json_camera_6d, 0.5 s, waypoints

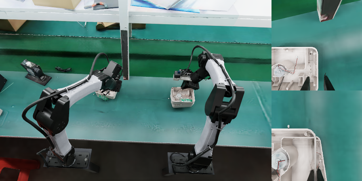R 272 -18 916, -43 46 78, 8 -84 54, 3. L -121 -25 930, 10 8 99, 97 23 -12, 18. Camera 884, 1 -51 -86
{"right": {"position": [0.272, -0.018, 0.916], "rotation": [-0.899, -0.296, -0.321, 0.082, -0.836, 0.543], "gripper": 0.003}, "left": {"position": [-0.121, -0.025, 0.930], "rotation": [0.242, -0.969, 0.057, 0.965, 0.234, -0.115], "gripper": 0.018}}

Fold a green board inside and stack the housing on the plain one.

{"right": {"position": [0.276, -0.031, 0.923], "rotation": [-0.858, -0.219, -0.465, -0.061, -0.855, 0.515], "gripper": 0.000}, "left": {"position": [-0.122, -0.025, 0.930], "rotation": [0.241, -0.969, 0.058, 0.966, 0.234, -0.114], "gripper": 0.019}}
